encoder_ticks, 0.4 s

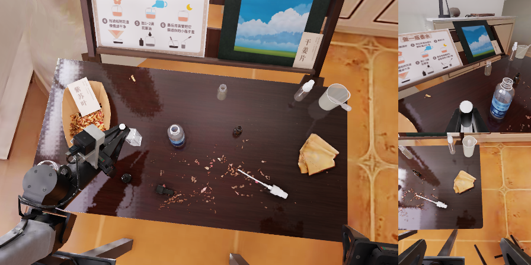R joints -53 59 76 -84 -27 -48, 178 -335 258, 56 2 -83, 1 -100 -1, 92. L joints -4 80 8 65 27 3, 320 133 126, 85 -52 -13, -52 -85 -1, 14. Camera 179 -53 760, 24 3 -97, 14 -99 0
1443,2725,2916,1088,1745,1502,92,2002,2956,2135,2791,2355,2086,14

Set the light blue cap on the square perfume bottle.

1443,2725,2916,1088,1745,1502,92,2004,2964,2128,2792,2351,2085,7
